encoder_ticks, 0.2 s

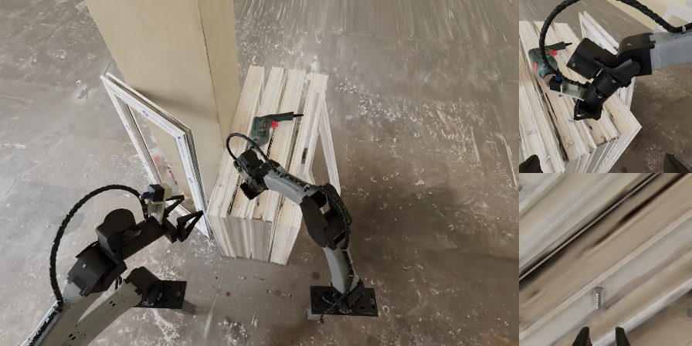R joints 40 123 93 -41 0 -2, 370 4 643, 24 22 -95, 67 -74 0, 18. L joints -33 28 44 -32 11 -13, 178 154 910, 69 -68 -26, -63 -73 26, 81. Camera -118 -38 1593, 51 1 -86, 3 -100 1
2505,3451,3108,1581,2043,2026,18,1675,2362,2553,1684,2178,1904,81

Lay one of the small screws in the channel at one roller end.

2504,3450,3111,1582,2043,2026,18,1675,2362,2553,1684,2178,1904,82
